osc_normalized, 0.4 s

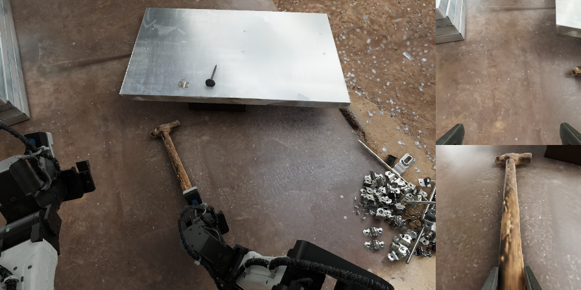R 289 78 30, 80 31 -52, 38 -92 3, 26. L 347 357 166, 74 14 -66, 19 -98 1, 93. Camera 76 31 813, 44 -2 -90, -3 -100 0

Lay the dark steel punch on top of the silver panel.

[-0.005, 0.000, -0.028, -0.002, -0.016, 0.005, 1.00, 0.000, 0.000, 0.000, 0.000, 0.000, 0.000, -1.00]
